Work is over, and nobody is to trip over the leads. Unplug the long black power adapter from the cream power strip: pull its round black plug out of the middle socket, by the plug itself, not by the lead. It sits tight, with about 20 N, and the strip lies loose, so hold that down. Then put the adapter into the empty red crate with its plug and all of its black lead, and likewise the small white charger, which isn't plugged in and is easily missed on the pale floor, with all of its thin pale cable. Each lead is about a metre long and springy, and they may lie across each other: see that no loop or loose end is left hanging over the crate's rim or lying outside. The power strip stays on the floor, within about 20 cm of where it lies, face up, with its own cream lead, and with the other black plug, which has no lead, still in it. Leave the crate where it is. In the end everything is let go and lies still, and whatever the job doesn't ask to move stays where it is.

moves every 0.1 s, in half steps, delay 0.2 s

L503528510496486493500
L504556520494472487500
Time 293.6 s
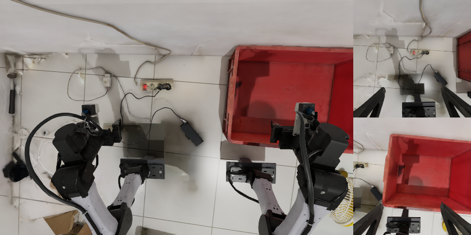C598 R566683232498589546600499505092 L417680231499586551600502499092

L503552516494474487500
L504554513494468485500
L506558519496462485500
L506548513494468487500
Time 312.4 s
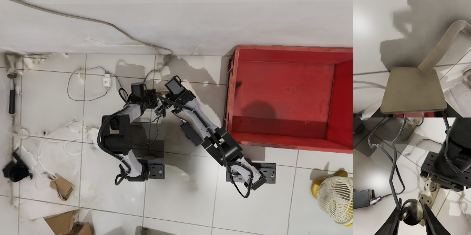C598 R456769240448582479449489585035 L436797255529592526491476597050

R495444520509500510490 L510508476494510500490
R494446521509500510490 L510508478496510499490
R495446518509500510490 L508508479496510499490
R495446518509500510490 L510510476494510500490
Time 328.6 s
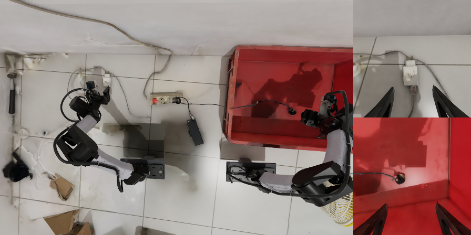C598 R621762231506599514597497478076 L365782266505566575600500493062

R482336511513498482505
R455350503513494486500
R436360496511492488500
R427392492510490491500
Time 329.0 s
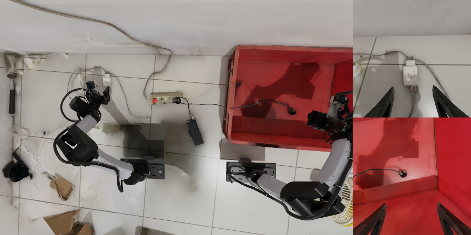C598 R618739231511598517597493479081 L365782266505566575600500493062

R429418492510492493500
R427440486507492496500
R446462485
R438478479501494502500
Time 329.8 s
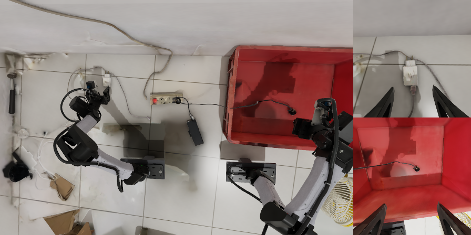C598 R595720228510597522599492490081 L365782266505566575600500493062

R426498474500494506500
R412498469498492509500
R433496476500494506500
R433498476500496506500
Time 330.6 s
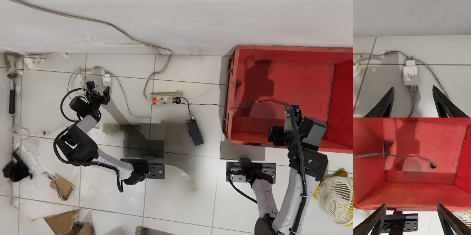C598 R572718222503597522600497503081 L365782266505566575600500493062

R425502472498496509500
R413502467497494511500
R436500473498500509500
R438502472498500509500
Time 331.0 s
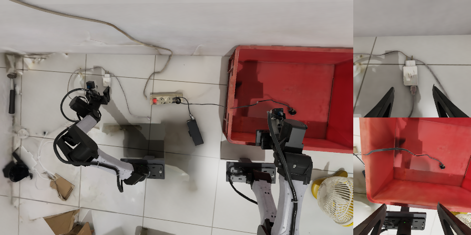C598 R560718219498597522600500509081 L365782266505566575600500493062

R428502469498498509500
R418502463496496509500
R442502471496500507500
R444502471496502507500
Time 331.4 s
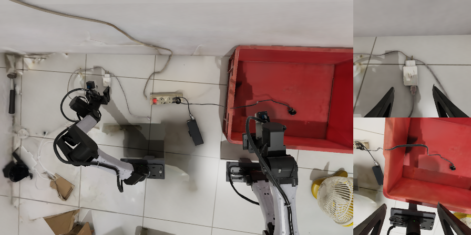C598 R548718216493597522599504516081 L365782266505566575600500493062

R435504469496500507500
R422504467496496507500
R445504474497502505500
R446504478497502505500
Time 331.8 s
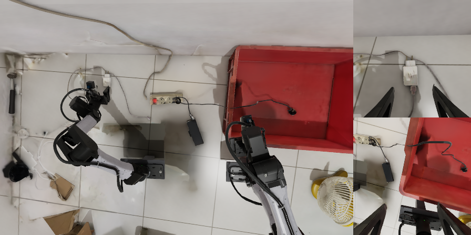C598 R535718212488597520597508521081 L365782266505566575600500493062

R438504481499500504500
R425502478500496506500
R446500487
R447498488499502504500
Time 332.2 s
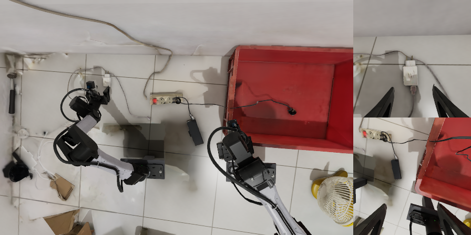C598 R524718208484597517596511526081 L365782266505566575600500493062

R436494487502500506500
R419490486502496508500
R440486493504500507500
R440496495504500507500
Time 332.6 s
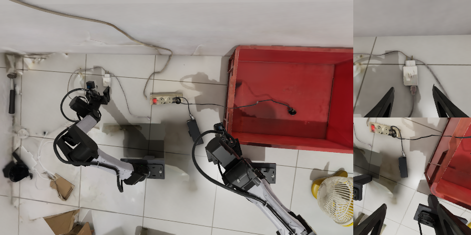C598 R513720204481597514594514531081 L365782266505566575600500493062

R433504492504498505500
R421510487502496506500
R444506493
R453518497503500503500
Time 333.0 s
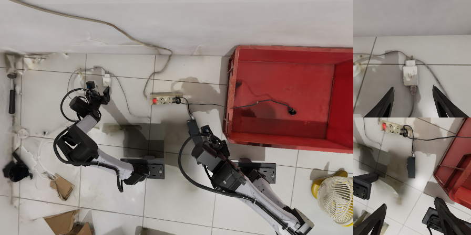C598 R502722201478597513592516535081 L365782266505566575600500493062

R451532497504498501500
R448554492503496497500
R472548491500498494500
R494560493499502490500
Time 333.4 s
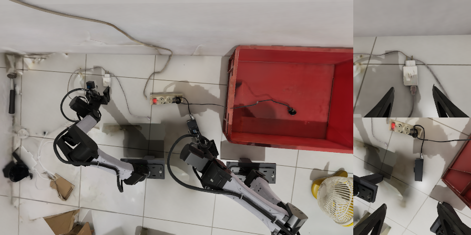C598 R491726200475596513591519538081 L365782266505566575600500493062

R498570499501502489500
R499590496500500487500
R507572496500500485500
R513568496500502485500
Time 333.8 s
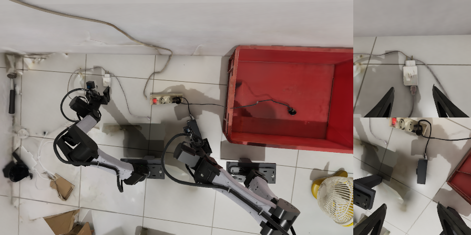C598 R487736200476596512591517539081 L365782266505566575600500493062

R509572502503502489500
R515588500502502485500
R520572498500502485500
R518568499500502485500
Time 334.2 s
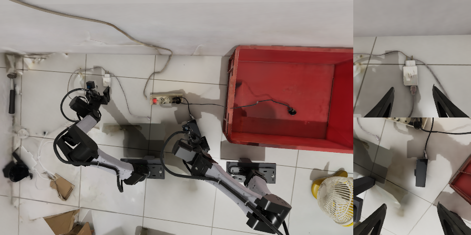C598 R486748200481597512591513539081 L365782266505566575600500493062

R513572500503502489500
R516584499502502485500
R522570496500502485500
R518558499500500487500
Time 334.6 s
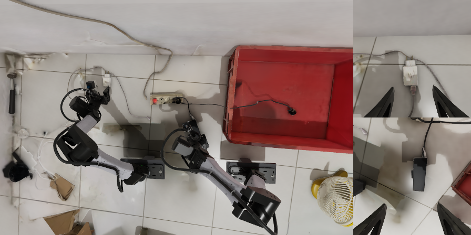C598 R486760200485598511592509538081 L365782266505566575600500493062

R513550500503500489500
R515548500503500489500
R516542497501500489500
R516534497502500491500
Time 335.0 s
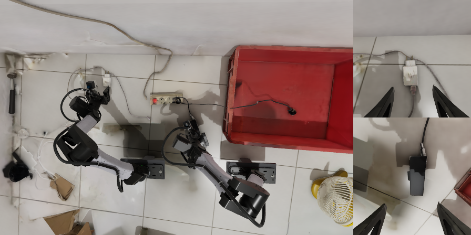C598 R487769201490599510592505538081 L365782266505566575600500493062

R514528498502500493500
R514526498502500493500
R514524498502500493500
R514524498502500493500
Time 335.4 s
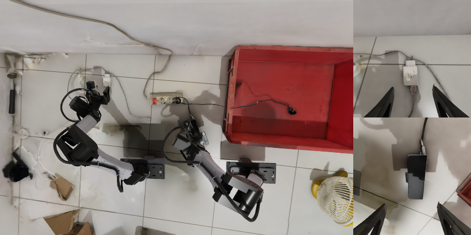C598 R487774201492599510592504538081 L365782266505566575600500493062

R514524498502500493500
R514520498502500493500
R516514497502500493500
R514510498502500493500
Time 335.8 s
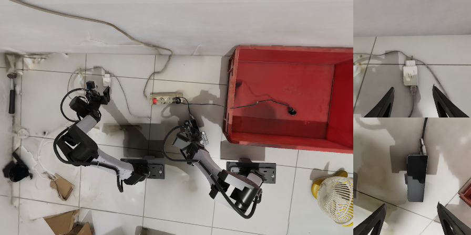C598 R487777201493599510592503538081 L365782266505566575600500493062

R514508498503500495500
R512506497
R512506497
R510504497
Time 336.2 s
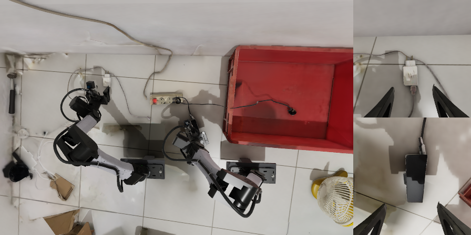C598 R488778201494599510593502538081 L365782266505566575600500493062

R508504500
R504502501
hold
hold
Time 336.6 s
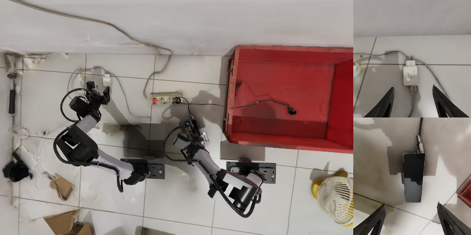C598 R489779200495599511592500538081 L365782266505566575600500493062

hold
R498530507500502500500
R496554514
R503568516497504497500
R504546513
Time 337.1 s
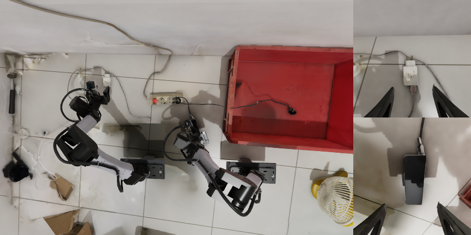C598 R488781201494599512593501538081 L365782266505566575600500493062

R499534517
R489526520
R489528520
R489522518
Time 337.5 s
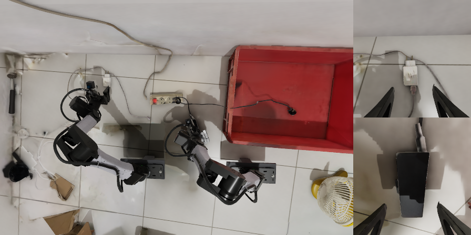C598 R489791201497599511593499537081 L365782266505566575600500493062

R485516521
R483510522
R483508522
R483510520
